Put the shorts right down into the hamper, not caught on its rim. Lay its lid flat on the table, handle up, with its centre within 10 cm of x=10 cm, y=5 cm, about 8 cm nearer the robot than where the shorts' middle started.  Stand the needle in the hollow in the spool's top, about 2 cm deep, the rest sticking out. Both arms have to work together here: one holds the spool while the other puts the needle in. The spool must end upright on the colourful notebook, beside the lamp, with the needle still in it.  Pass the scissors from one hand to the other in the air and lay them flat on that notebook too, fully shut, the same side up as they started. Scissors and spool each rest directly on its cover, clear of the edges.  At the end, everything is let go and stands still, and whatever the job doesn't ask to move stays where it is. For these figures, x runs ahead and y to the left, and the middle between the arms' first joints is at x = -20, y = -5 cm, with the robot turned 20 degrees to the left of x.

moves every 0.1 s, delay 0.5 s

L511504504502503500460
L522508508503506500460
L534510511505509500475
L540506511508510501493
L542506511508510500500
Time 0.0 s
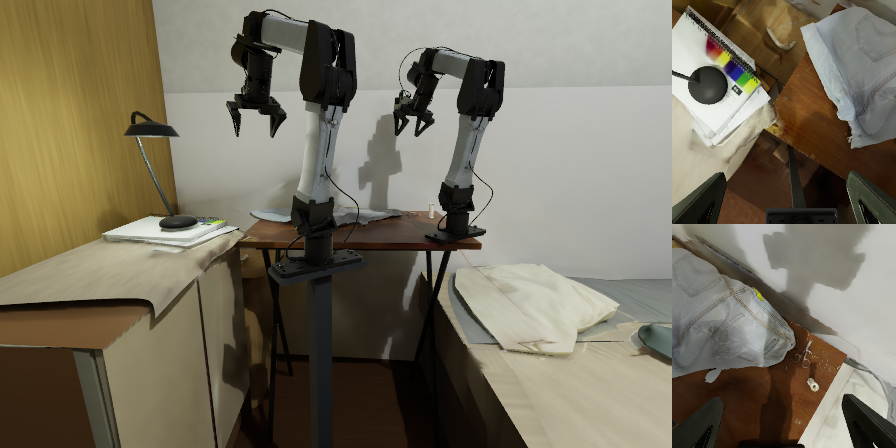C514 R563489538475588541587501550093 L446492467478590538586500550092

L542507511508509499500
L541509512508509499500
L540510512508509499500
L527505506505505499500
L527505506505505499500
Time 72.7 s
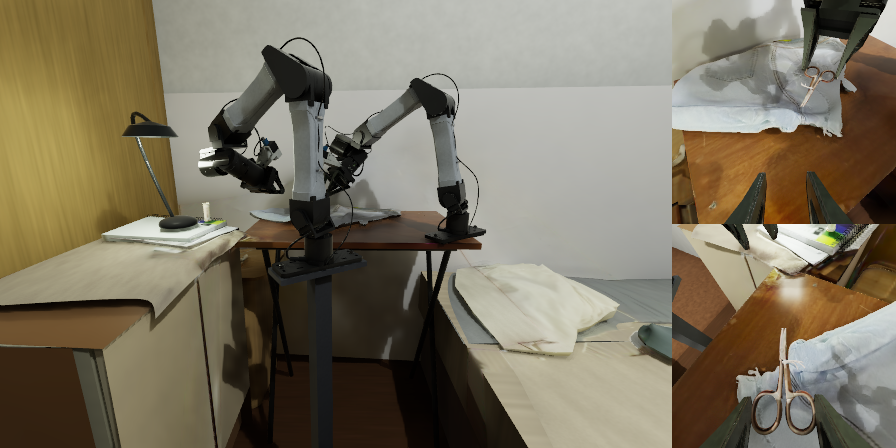C514 R488536500438565457448507585049 L460531477551549570582498442032

R479476490498490511500 L505503506501505497500
R479477489498490511490 L505503506501505497500
R479477490498491511490 L505503506501505497500
R481477491498492511504 L504504505500504497500
R484476493497494511500 L503504504500503496500
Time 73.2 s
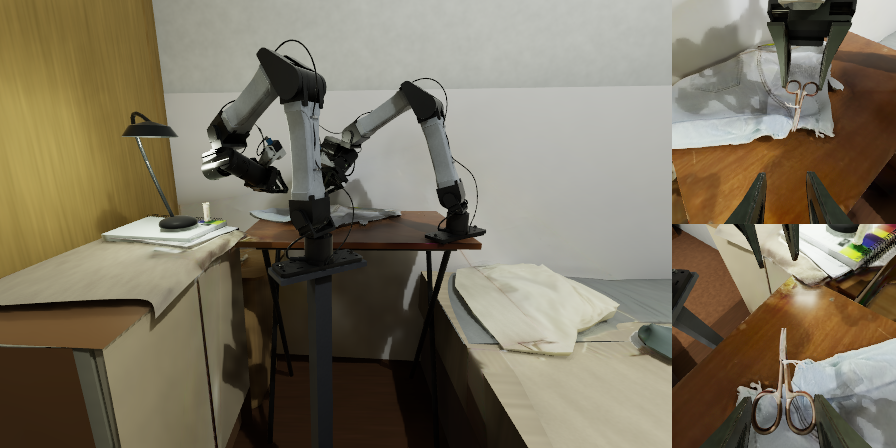C514 R483536497443565449438506578049 L462530478557549566576500435032

R485476494497495510490 L502504504500502496500
R486477494497496510490 L501504504500501496500
R486477495497497510504 L501503504500501497500
R487478495497497510500 L501503504500501496500
R488480495497497509490 L501502504500501497500
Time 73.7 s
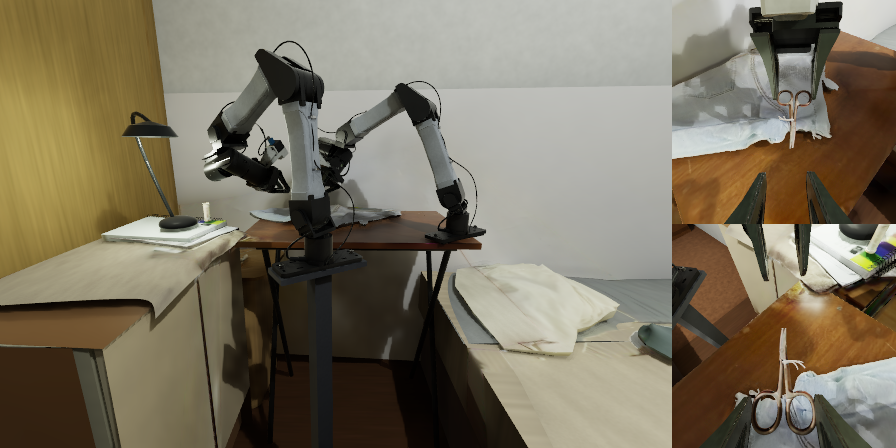C514 R481536495446564446432505573049 L463530478560548564573501431032

R492485496498498506490 L501501503
R496491497498499504504 L501499502
R499496499
R500499500500500500490
hold
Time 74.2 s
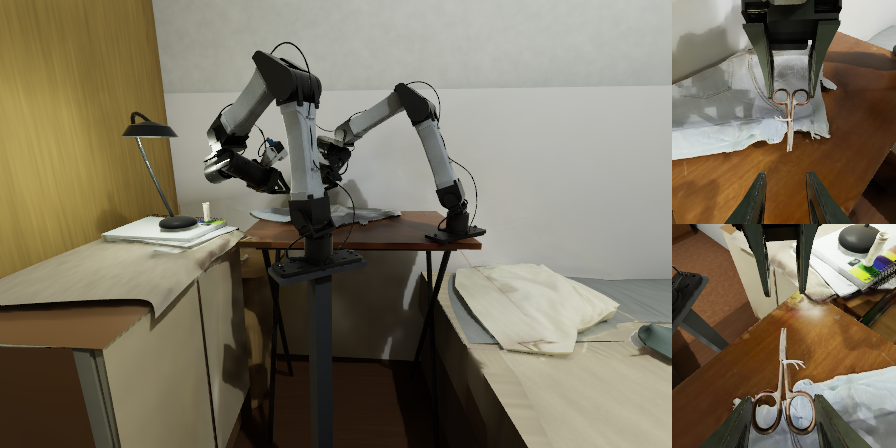C514 R479533494444561444431503572049 L464531479562547563572499430032

R501500501500501499504
hold
R501500501500500499490 L506500505
L511500509500501500500
R500500501501500500504 L512499507
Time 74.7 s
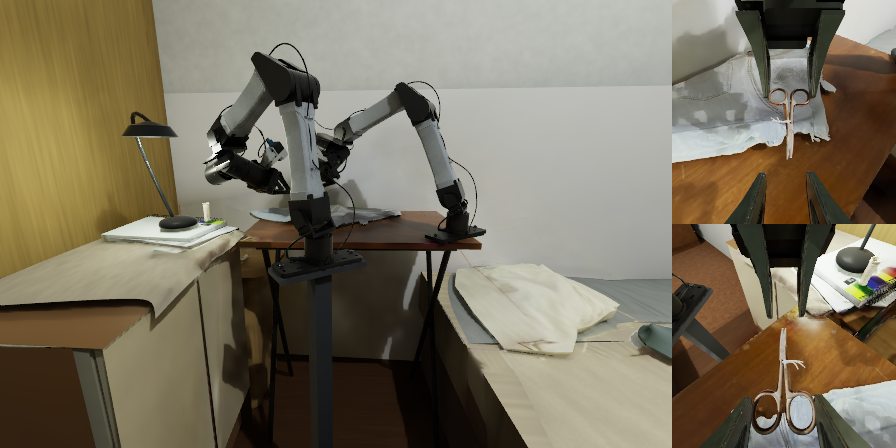C514 R477530493443558442429501571049 L464531479562546563572499430032

L513498504498500498500
R500501501501500500490 L512498503
L513498503
R500501501501500500504 L511498500498499498500
L511499499498498497500
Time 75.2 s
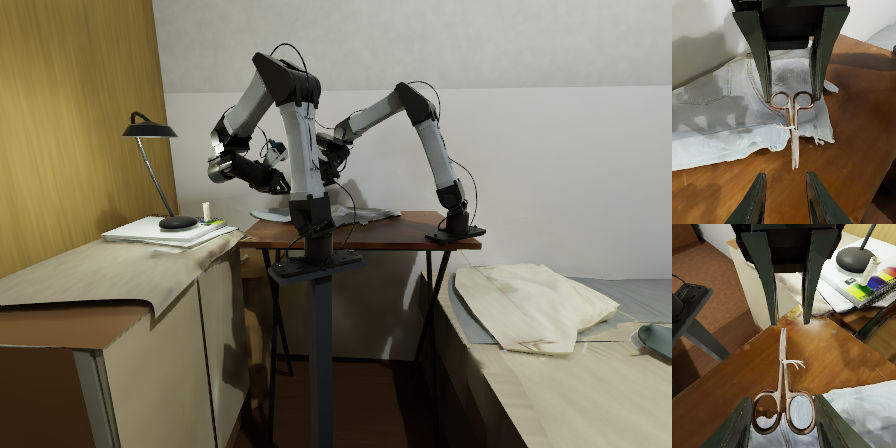C514 R477530493443558442429501571049 L466532483563546562570500428032

R500501501500500500490 L510499500
L512499500
R500501501500500500504 L512498501
L510499498
R500501501500501500490 L507499496
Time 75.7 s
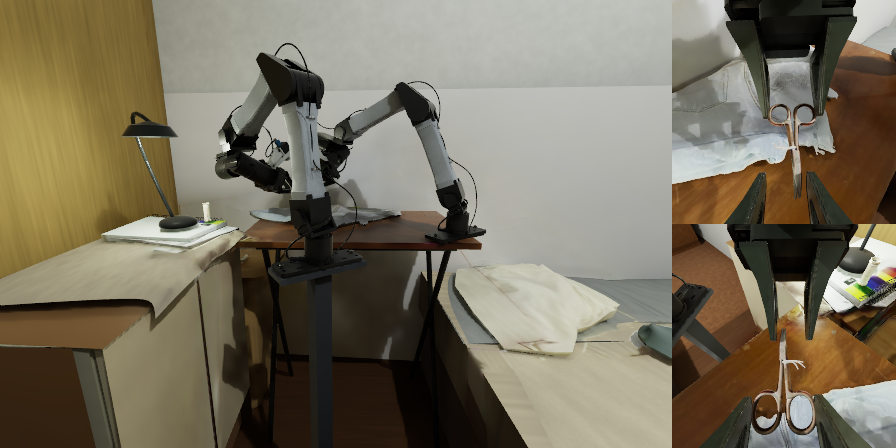C514 R477530493443558442429501571049 L468531485564546561569500428032

L505499495
R501501500500501499504 L505499495
R501502500 L505499495
R501501500500500499490 L505499495
L503499497
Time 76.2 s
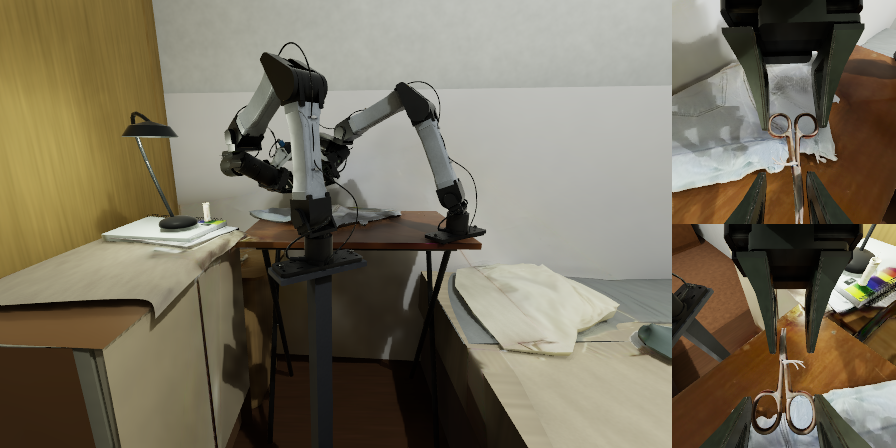C514 R477530493443558442429501571049 L470531487564546561570499428032

R501501500500500500504 L502500498
hold
R501501500500500499490 L501500499500500500468
L500500500500500501468
R501501500500500500504 L500500500500500501490
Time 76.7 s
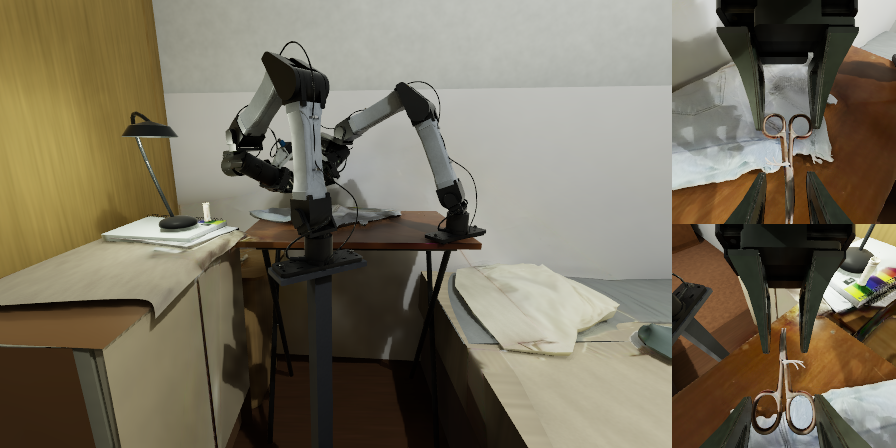C514 R477530493443558442429501571049 L471531486564546562570498429032

L500500500500500500495
R500501500500500500490 L500500500500500500495
L500500500500500500495
R500501500500500500504
hold
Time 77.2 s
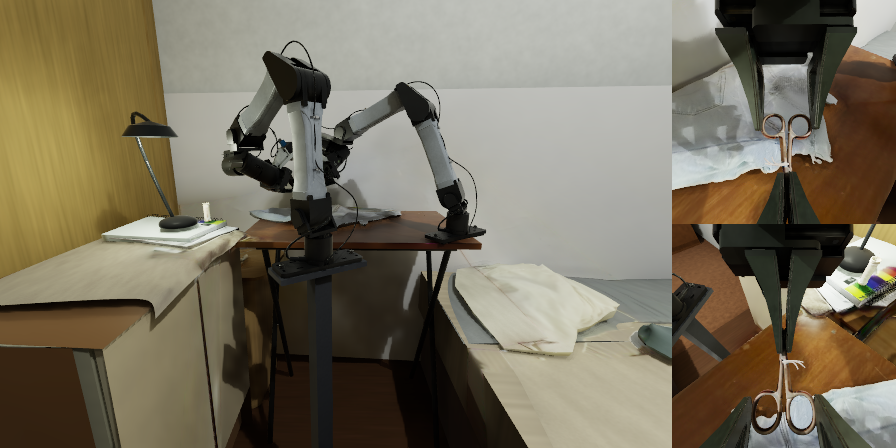C514 R477530493443558442429501571049 L471531486563546562570498429006

hold
R500501500500500500490
R500501500500500500514
R500501500500500500514
R501501500500500500509
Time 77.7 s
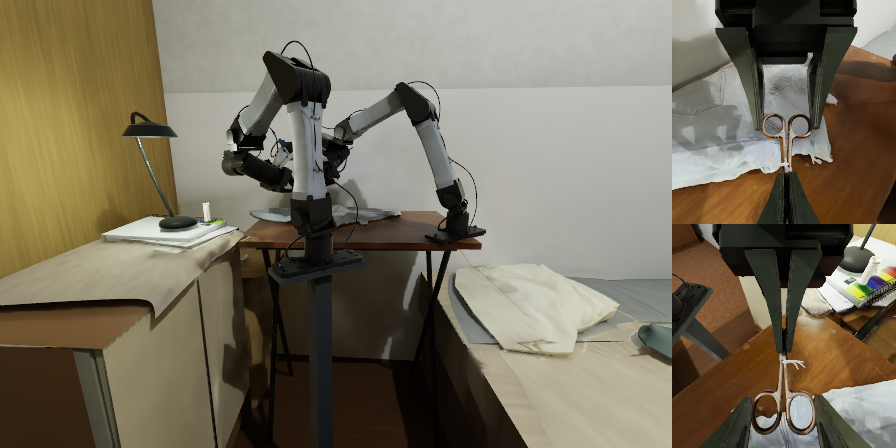C514 R477530493443558442429501571049 L471531486563546562571498429006

hold
hold
hold
hold
hold
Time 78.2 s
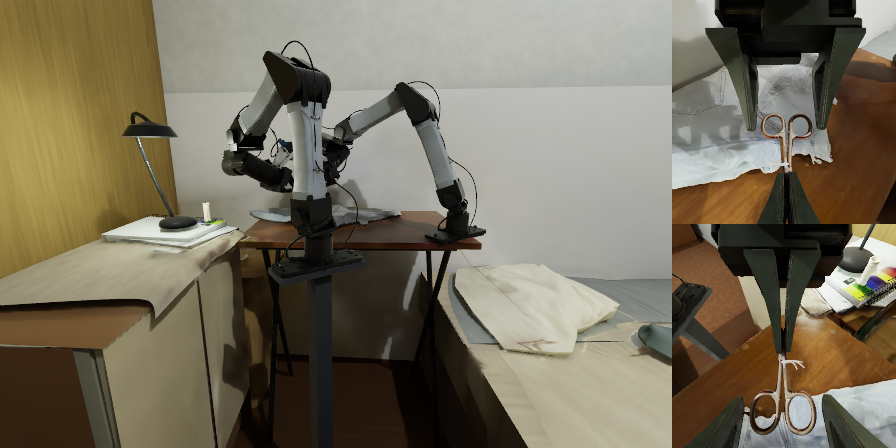C514 R477530493443558442429501571061 L471531486563546562571498429006

R504498504502502498500 L494495493500496500495
R509496509504504496500 L487491487500492500495
R517493517506508493500 L477484481500485501495
R523488524509511491500 L469481478500479501495
R526483530511514491500 L470484484499477500495
R527483530511516490500 L474487491497476498495
R528489526508518490500 L477492498496474495495
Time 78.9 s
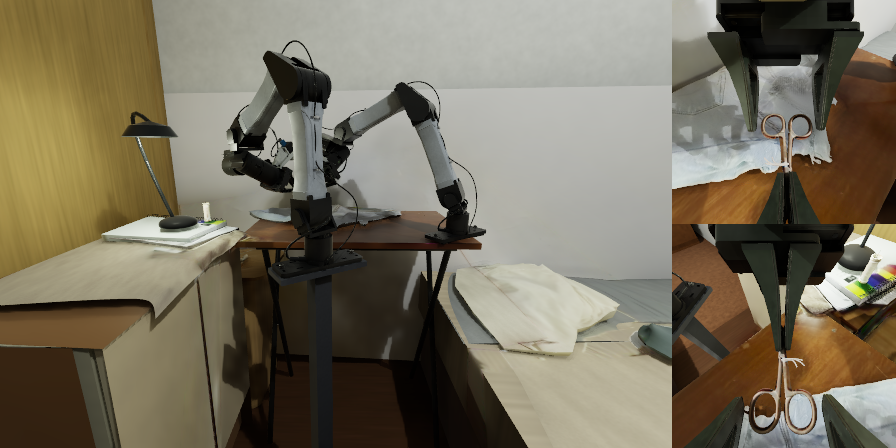C514 R478531493444560443430502571061 L471530485562546563572498431006

R529495523506520490500 L479495501494472493495
R530498520504522490500 L479497501492471490495
R528497520503523491500 L478499501491470488495
R527496520503523492500 L477501502492469488495
R526497520502523493500 L476502503492469489495
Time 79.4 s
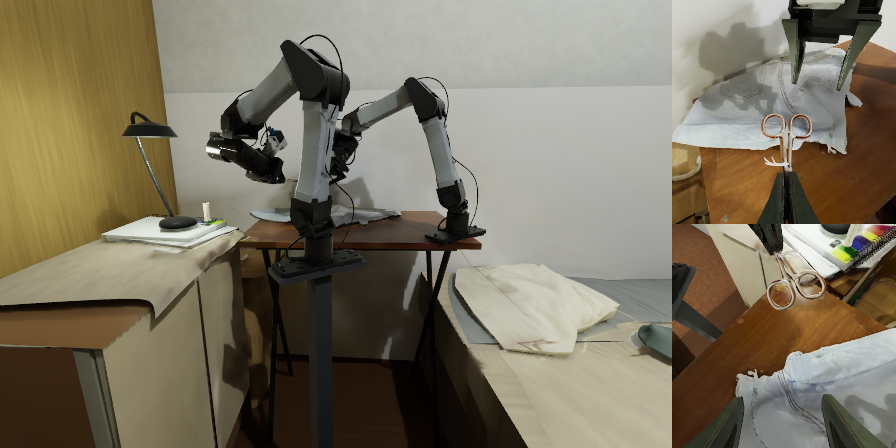C514 R489529503444573460444502583061 L459522481536545582589509456006

R526497519502524493500 L476502503492468490495
R527498519502524493500 L474502503493468492495
R527497519502524493500 L472502502494467493495
R527497520503524493500 L470501501494466494495
R527498519502524493500 L468501501494466495495
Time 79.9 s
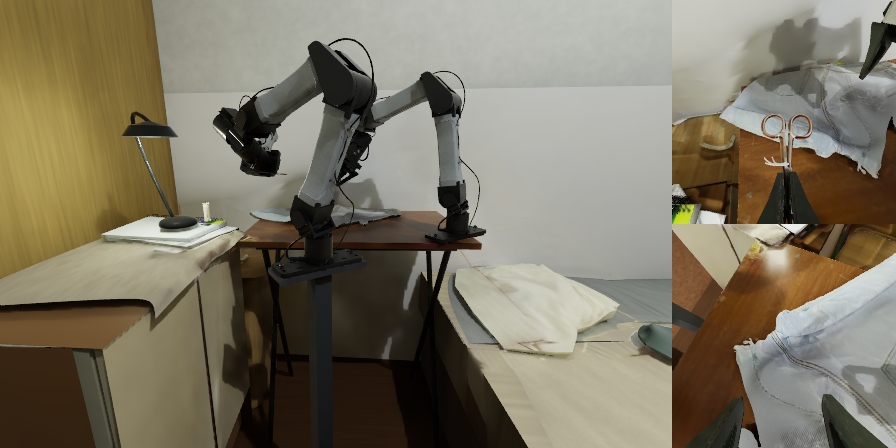C514 R499530509445580476465505594061 L453518483512545588599504484006

R527498519501524493500 L467500500495465497495
R527499519500524493500 L464497500496465499495
R528500518500524494500 L461494499496465500495
R529501516498524494500 L457493498497464501495
R530501516497525494500 L454489499498464502495
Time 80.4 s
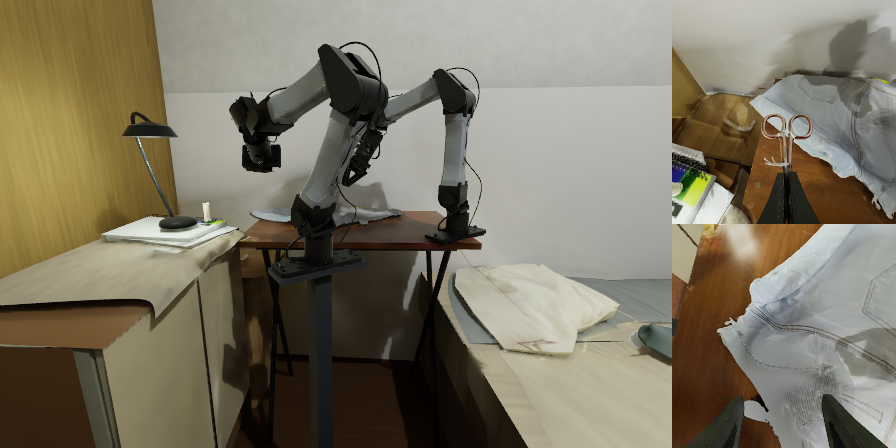C514 R509531515449586492492505600061 L447517485487549586599498516006

R529501515496524495500 L451488499499464503495
R528502514496524495500 L450488499500464503495
R527502513495524496500 L448489498500465504495
R527502512494524496500 L447490497500465504495
R527502512493523497500 L446490496501465505495
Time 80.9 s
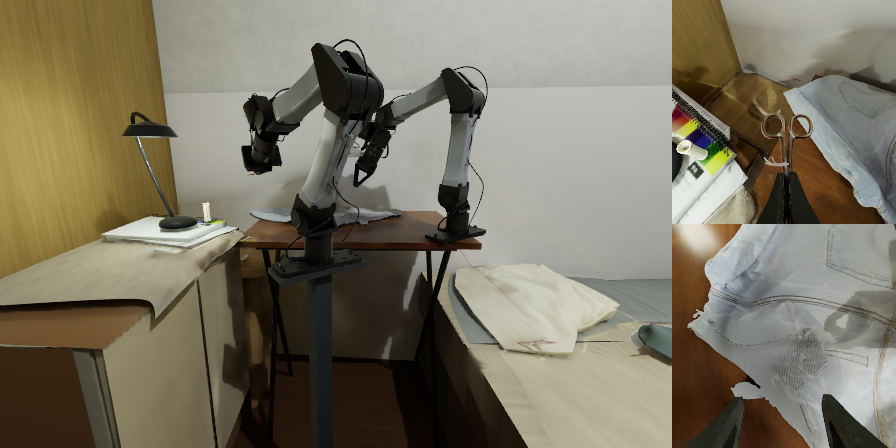C514 R519532521455589504521506598061 L439518487462555574588497548006

R526502511493523498500 L445491496501465505495
R524502511492522499500 L444492495501466505496
R524503509492522499500 L444493494501466506495
R523503509491522500500 L444493493501466506495
R522504507490521500500 L444493492501466506495
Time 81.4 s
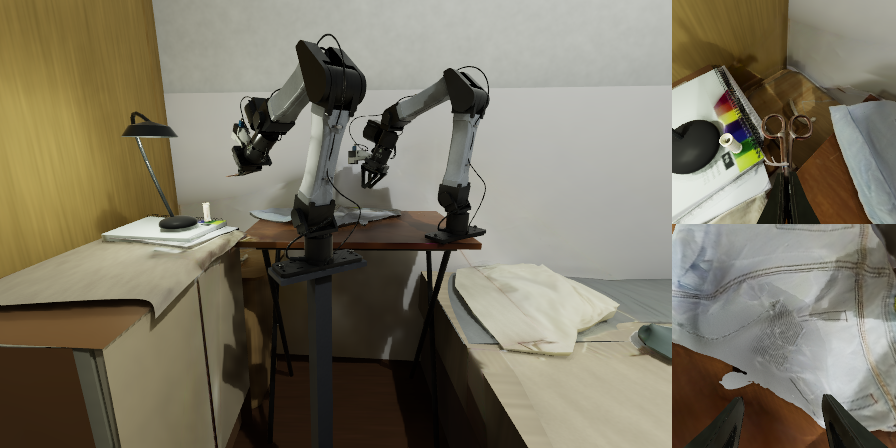C514 R529535526462592508548512587061 L424519488438557554565499576006

R521505507490521501500 L443494491501466506495
R520506506489521501500 L443496487501465506496
R519508505488521501500 L443497486500465506496
R519508505487521501500 L445496486500465506495
R518509505487521502500 L445496487501465507495
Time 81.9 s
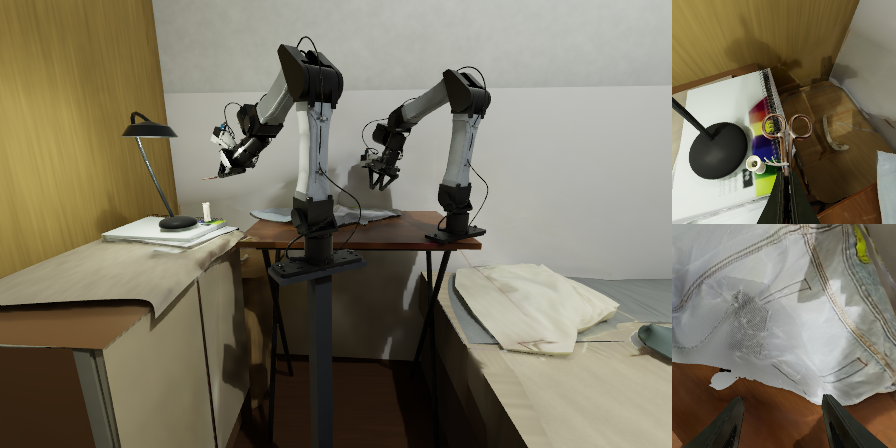C514 R539537531466594509570519569061 L408521490423556530537501593006

R518508506488521502500 L445496487501465508496
R518507506488520502500 L447502486501466509496
R518507505488520502500 L449509485500466510496
R511505504491514502500 L463507485500474510496
R510503505492514502500 L467513485500477510495
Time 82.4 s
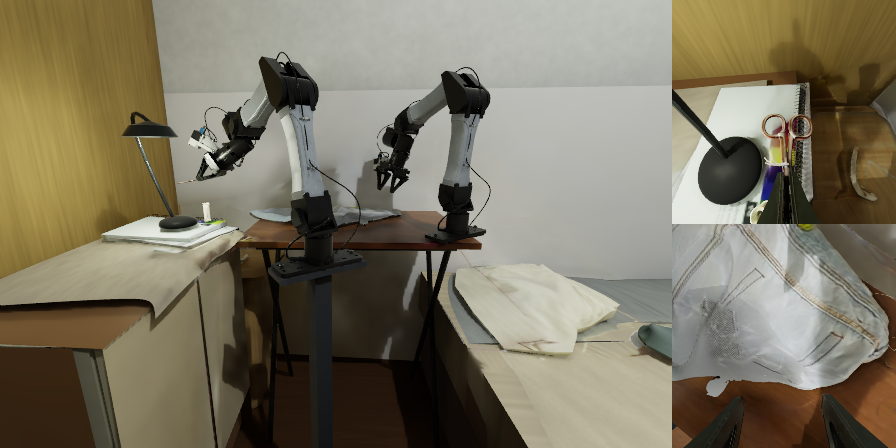C514 R548540535468594507585526545061 L390524491418557501503503600006

R512503505491515502500 L470517485499478510495
R510502506493513501500 L473513486498482509496
R508506507494512501500 L478520485497484508496
R506508507495511502500 L481519485496486508496
R507511507495511502500 L481517486496487508496
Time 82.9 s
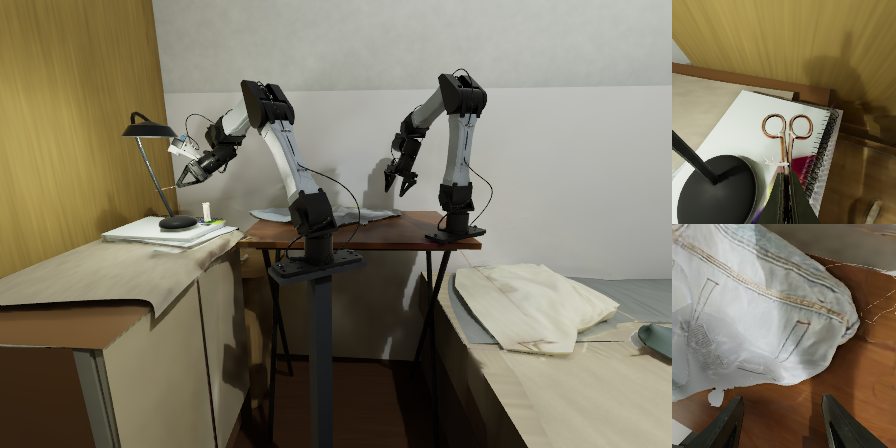C514 R554543537468595503593531522061 L376530490420556477474503596006

R506510505496509502500 L483515486496488507496
R503511501496506501500 L484512485496489507496
R501511500497503501500 L485509486496490507496
R500510500498502501500 L486507487495491507496
R500510500 L487507487495491507496
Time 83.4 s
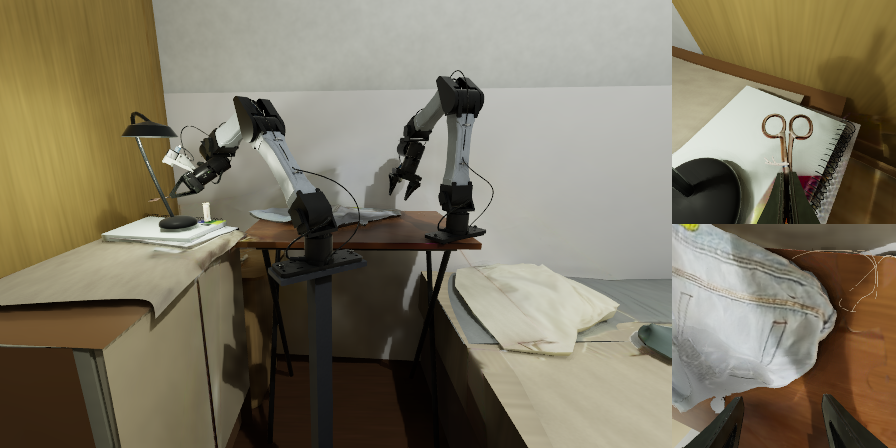C514 R559546539468595501595532505061 L371538489422553467461501592006

R500509500 L488508487495492506496
R500509500 L488508486495492506496
R500509499498502501500 L487507486495492506496
R500506500498502501500 L487505487495492506496
R500504500498502501500 L489502487495493505496
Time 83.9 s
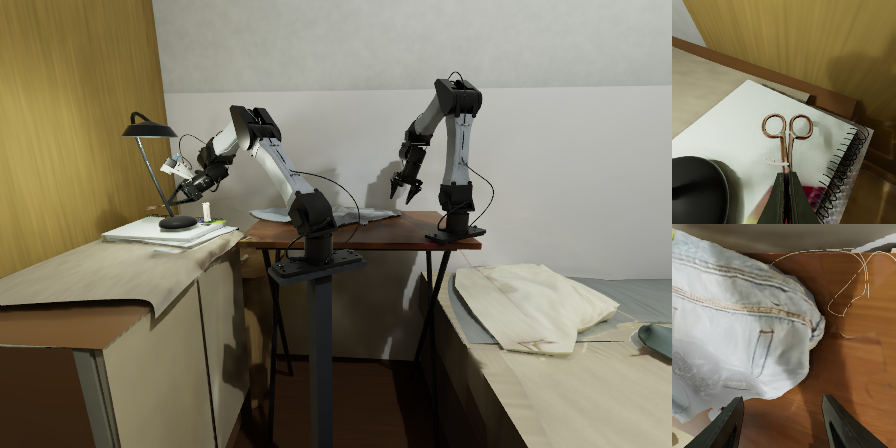C514 R560550540468595500595532501061 L369543489423552463456500590006

R500502500 L490500487495494505496
L490499488495494505496
L490499488495494505496
L490499488495494505496
L493501488495495504496
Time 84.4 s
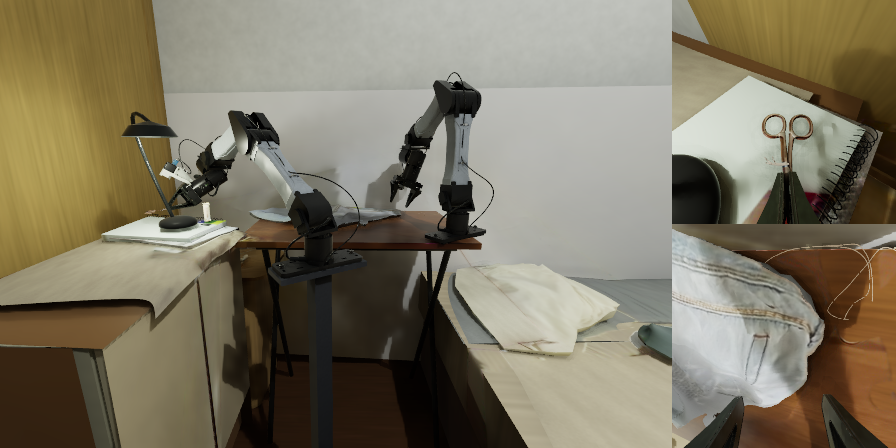C514 R560553540468595500595532501061 L368546488424551460454500589006

L496500491496497503496
L498498496498498502496
L500497500
hold
hold
